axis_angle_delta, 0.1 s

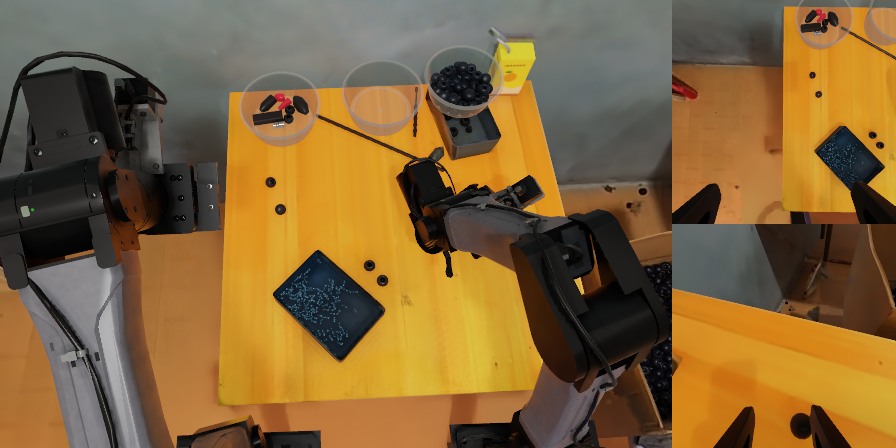R 357 -217 49, 38 -76 -53, -92 -38 -11, 40. L 275 246 317, 48 2 -88, 2 -100 -1, 92. Camera 8 59 834, 40 0 -92, -4 -100 -2

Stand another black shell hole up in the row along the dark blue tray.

right position: -0.8 -0.2 -2.2; rotation: -0.35 0.93 0.10 4.9; gripper: 4.0
left position: 0.0 0.0 0.0
